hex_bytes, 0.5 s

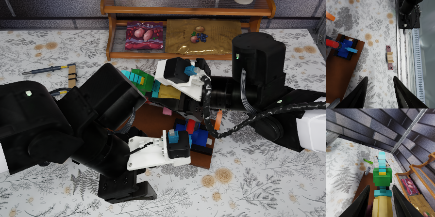R -4 381 329, -90 28 33, 20 -43 88, 49. L -19 439 169, 53 85 -2, 4 -4 -100, 57. Camera 590, 1 81 59, 100 -1 0

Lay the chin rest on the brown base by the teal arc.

8618427A48397D386C7AB824A3CAAD87058080C652
